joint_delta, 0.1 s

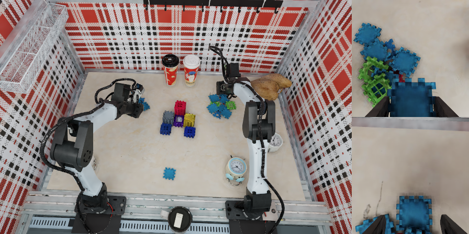R joints 6 139 114 -30 2 3, 602 -240 45, 57 3 -82, 6 -100 0, 62. L joints -11 100 63 -15 7 14, 435 199 87, 57 -24 -78, -44 -90 -4, 49. Camera -169 -8 942, 54 2 -84, 4 -100 0

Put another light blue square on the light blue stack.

R498537507527500498501 L501431448502566569488
